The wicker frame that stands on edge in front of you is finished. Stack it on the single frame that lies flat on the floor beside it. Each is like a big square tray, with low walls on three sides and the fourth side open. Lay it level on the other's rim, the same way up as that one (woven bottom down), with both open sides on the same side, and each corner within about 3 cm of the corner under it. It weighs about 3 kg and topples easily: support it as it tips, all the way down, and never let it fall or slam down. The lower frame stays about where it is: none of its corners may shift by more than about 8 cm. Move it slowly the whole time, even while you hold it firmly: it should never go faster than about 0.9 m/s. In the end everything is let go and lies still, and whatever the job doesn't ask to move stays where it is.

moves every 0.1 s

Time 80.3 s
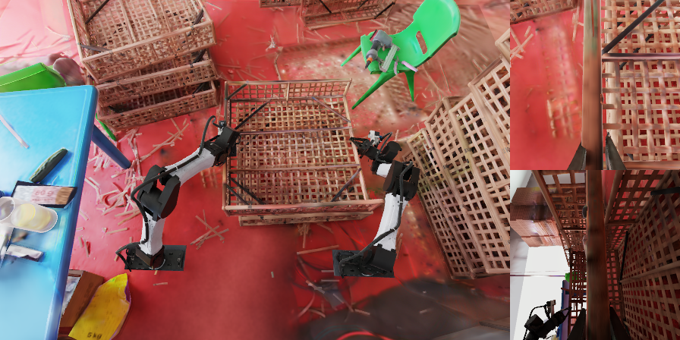C568 R621778405425509566508600495017 L471751381500581558600498503014

R499497499 L489496501502497505490
R499497499 L489497501502497504490
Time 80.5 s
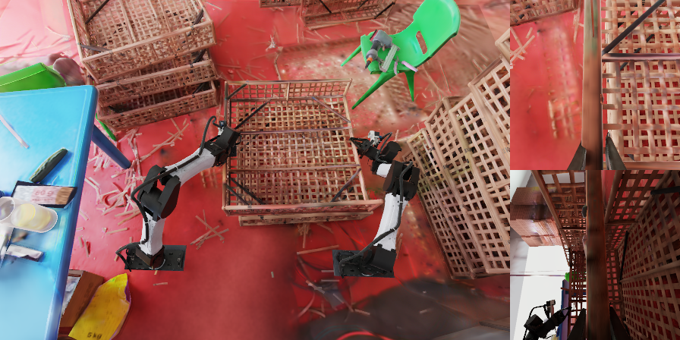C568 R620778404425509566508600495017 L471751381499581559600499503014

R499497500 L490497501502497504490
R500497500 L490498500501497503490
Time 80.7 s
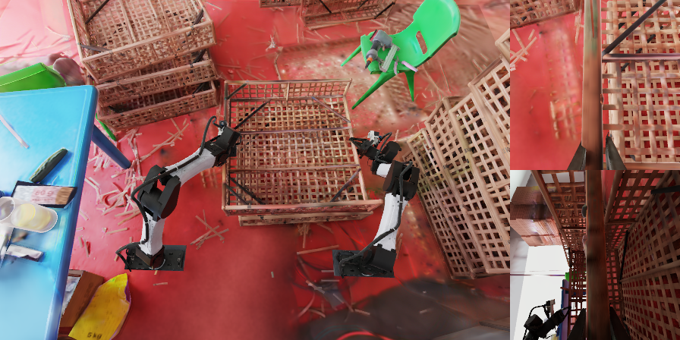C568 R620778404425509566508600495017 L471750381498580560600501502014

R500497500 L491498500501497502490
R501497500 L493499500
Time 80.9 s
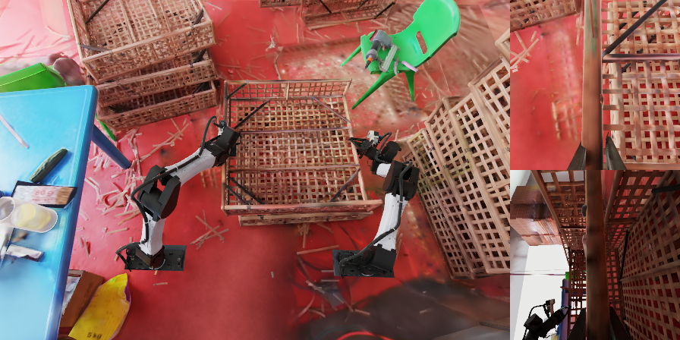C568 R620778404425509565508600495017 L470750381497580560600502502014

R502497500 L493500499
R502497500 L494501499
